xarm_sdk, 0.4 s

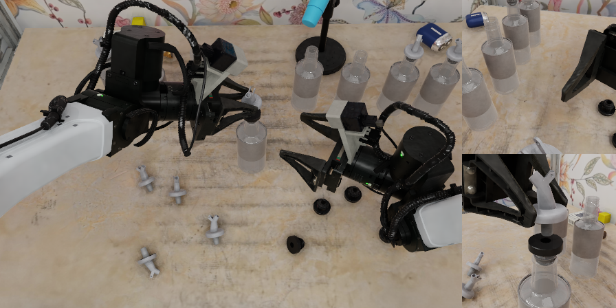R 367 -70 146, 46 89 0, 89 -46 0, 74. L 405 10 187, 27 -90 -35, -96 -27 -3, 31. Camera -8 0 705, 52 5 -85, 3 -100 -4
right.set_servo_cartesian([367.5, -70.1, 146.3, 122.7, -89.8, 119.9])
right.set_gripper_position(688)
left.set_servo_cartesian([405.4, 9.6, 186.6, -174.7, -69.3, -79.1])
left.set_gripper_position(289)

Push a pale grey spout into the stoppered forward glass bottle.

right.set_servo_cartesian([367.5, -70.1, 146.3, 121.4, -89.7, 121.2])
right.set_gripper_position(700)
left.set_servo_cartesian([405.3, 9.5, 173.7, -178.8, -68.3, -75.4])
left.set_gripper_position(115)
